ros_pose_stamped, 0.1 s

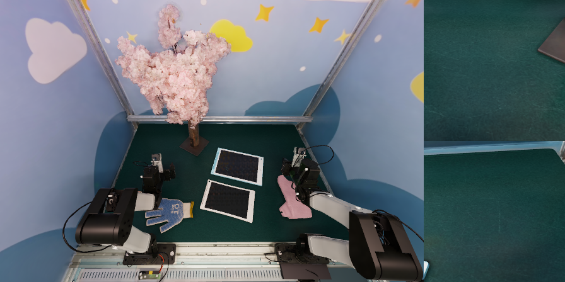R 372 -333 128, 90 -13 -41, -14 -99 1, 54. L 373 316 77, 92 7 -39, 7 -100 -1, 95. Camera -56 70 799, 64 -1 -77, -1 -100 1
right_pose: {position: {x: 0.3716, y: -0.3333, z: 0.1278}, orientation: {x: 0.837, y: -0.056, z: 0.543, w: 0.042}}
right_gripper: {position: 0.0540}
left_pose: {position: {x: 0.3726, y: 0.3162, z: 0.0767}, orientation: {x: -0.835, y: -0.029, z: -0.550, w: 0.022}}
left_gripper: {position: 0.0954}

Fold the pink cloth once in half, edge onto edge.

right_pose: {position: {x: 0.3409, y: -0.3509, z: 0.1325}, orientation: {x: 0.908, y: -0.062, z: 0.412, w: 0.030}}
right_gripper: {position: 0.0512}
